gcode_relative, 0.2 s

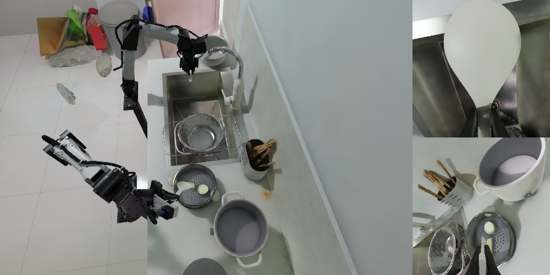R 247 -407 481, 83 4 -56, -34 -76 -56, 4. L 372 345 325, 8 8 -99, 98 -18 6, 17. Camera 324 -612 1245, 7 49 -87, 99 -14 0

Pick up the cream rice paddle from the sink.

T1 G91 G1 X0.0 Y0.0 Z0.0 A0.0 B0.0 C0.0 S0.0
T2 G91 G1 X1.0 Y20.7 Z-2.7 A1.4 B0.6 C7.6 S0.0
